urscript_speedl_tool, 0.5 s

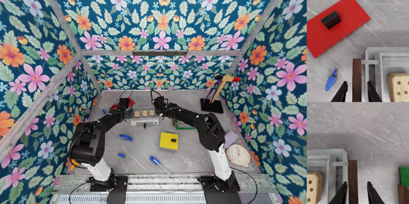R 62 723 490, -1 82 57, 100 -1 4, 31. L -194 725 474, -3 82 57, 100 0 4, 33. Camera 804, 0 77 63, 100 0 0

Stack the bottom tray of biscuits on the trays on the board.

speedl(in_tool([-0.001, -0.001, 0.000, 0.00, 0.00, 0.00]), a=5) # right
rq_move(171) # right
speedl(in_tool([0.000, 0.000, 0.000, 0.00, 0.00, 0.00]), a=5) # left
rq_move(168) # left
